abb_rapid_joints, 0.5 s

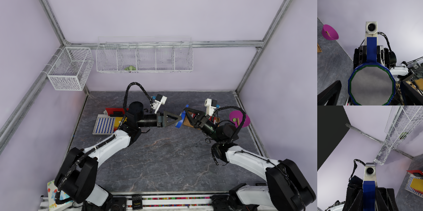R joints 25 76 32 65 -28 77, 316 -76 332, 56 76 33, 50 1 -87, 15. L joints -31 87 56 32 57 -60, 283 -30 311, 3 -100 1, -50 -1 86, 92. Camera -118 63 894, 64 -2 -77, -2 -100 1
T_ROB_R: MoveAbsJ [24.5,76.0,32.1,65.1,-28.5,76.8], vmax, fine, tool0;
T_ROB_R: g_MoveTo 15.5;
T_ROB_L: MoveAbsJ [-30.8,87.2,56.1,31.7,57.0,-59.9], vmax, fine, tool0;
T_ROB_L: g_MoveTo 92.2;

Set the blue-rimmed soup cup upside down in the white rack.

T_ROB_R: MoveAbsJ [24.5,76.0,32.1,64.7,-28.5,76.8], vmax, fine, tool0;
T_ROB_R: g_MoveTo 0.0;
T_ROB_L: MoveAbsJ [-31.1,87.1,56.0,30.7,56.8,-59.5], vmax, fine, tool0;
T_ROB_L: g_MoveTo 92.6;
